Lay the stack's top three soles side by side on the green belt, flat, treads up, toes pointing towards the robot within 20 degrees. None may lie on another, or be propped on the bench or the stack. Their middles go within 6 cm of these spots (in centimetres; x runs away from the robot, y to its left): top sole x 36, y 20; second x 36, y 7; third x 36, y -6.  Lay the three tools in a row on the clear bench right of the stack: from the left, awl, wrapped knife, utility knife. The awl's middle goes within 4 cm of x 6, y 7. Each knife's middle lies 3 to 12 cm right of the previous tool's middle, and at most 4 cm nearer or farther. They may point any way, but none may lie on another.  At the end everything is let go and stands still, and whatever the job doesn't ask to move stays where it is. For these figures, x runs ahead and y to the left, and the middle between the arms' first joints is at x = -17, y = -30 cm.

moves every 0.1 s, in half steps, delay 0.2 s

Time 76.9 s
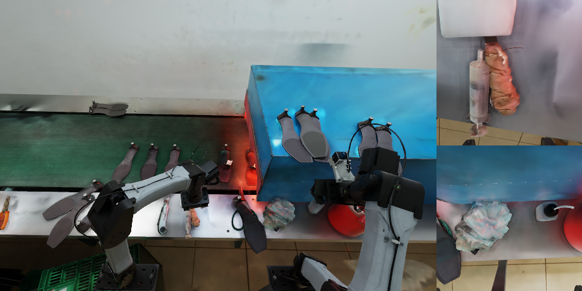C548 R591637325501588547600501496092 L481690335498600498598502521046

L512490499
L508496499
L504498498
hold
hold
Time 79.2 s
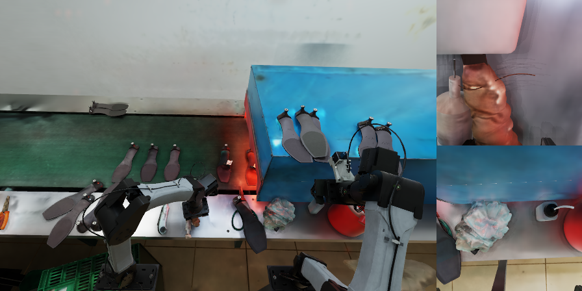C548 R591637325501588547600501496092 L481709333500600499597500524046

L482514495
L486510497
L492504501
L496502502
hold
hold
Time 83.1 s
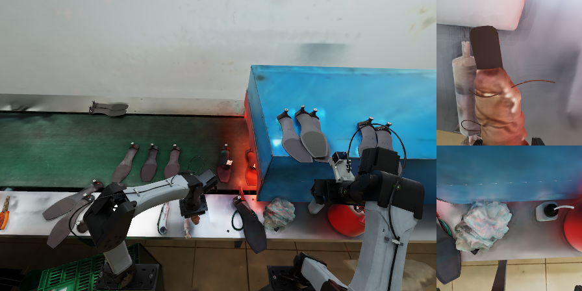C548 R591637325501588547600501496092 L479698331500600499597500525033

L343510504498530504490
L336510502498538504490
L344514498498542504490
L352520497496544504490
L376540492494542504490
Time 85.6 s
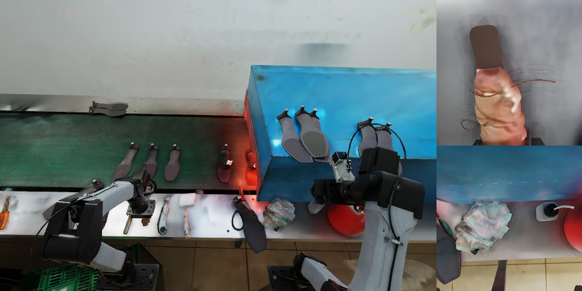C548 R591637325501588547600501496092 L427711333500600498600500498037

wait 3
L501480516506500498500
L502462528512500499500
L500426530516500499500
L500394530520500499500
L491360521530500498500
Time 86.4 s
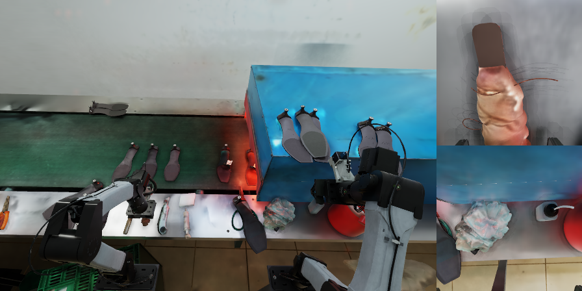C548 R591637325501588547600501496092 L426709333500600498600500498054

L483344515538500498500
L475334508550502499500
L473332508558504500500
L473340508558506500500
L475348510558508500500
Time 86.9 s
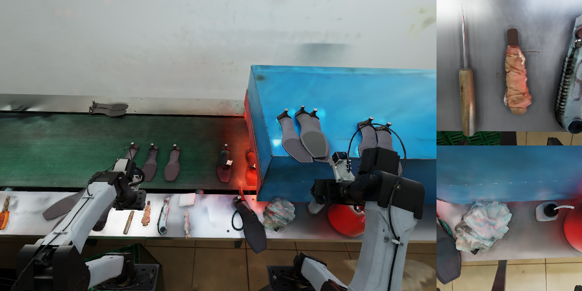C548 R591637325501588547600501496092 L422679334500598521600500502054

L483366511552510499500
L490380507548512499500
L498398504540514499500
L500408504534514498500
L506426502528514498500
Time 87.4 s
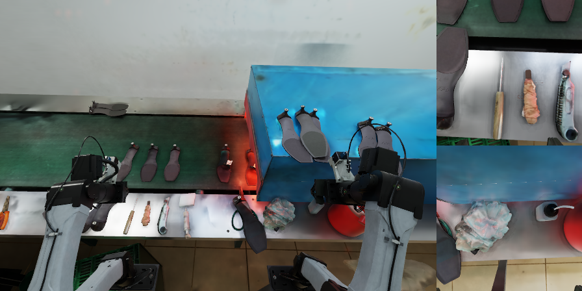C548 R591637325501588547600501496092 L415656335497586550600501504054

L510438503524512498500
L514456501516512497500
L514466501512512499500
L514474501510510499500
L514478501508508499500
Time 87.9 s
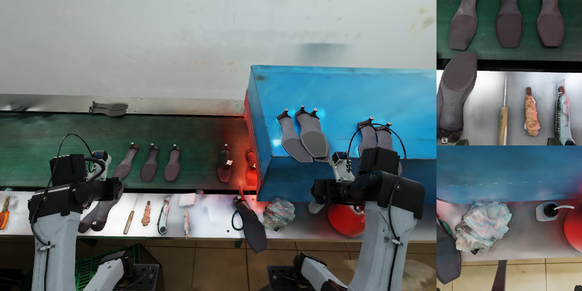C548 R591637325501588547600501496092 L413646336499579561600500502054

L512478501508508499500
L512478501508508499500
L510480499506506500500
L508486499504504500500
L504494500
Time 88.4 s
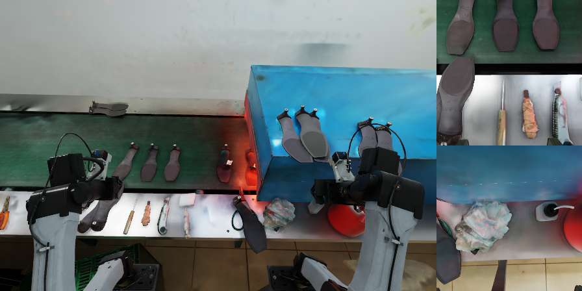C548 R591637325501588547600501496092 L414644336501577563600500499054

hold
hold
hold
hold
hold
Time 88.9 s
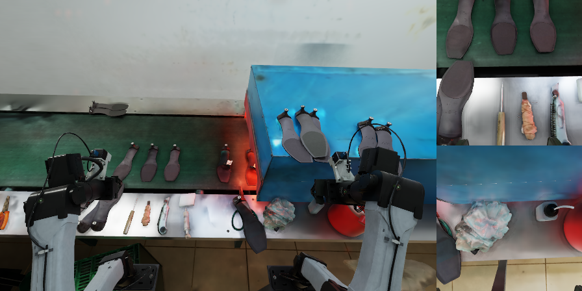C548 R591637325501588547600501496092 L415643336501577564600500499054

hold
hold
hold
hold
hold
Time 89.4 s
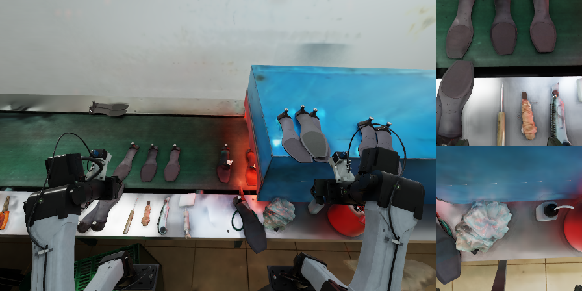C548 R591637325501588547600501496092 L415643336501577564600500499054

hold
hold
hold
hold
hold
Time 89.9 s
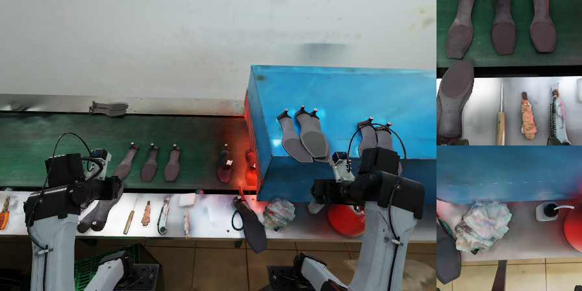C548 R591637325501588547600501496092 L415643336501577564600500499054

done
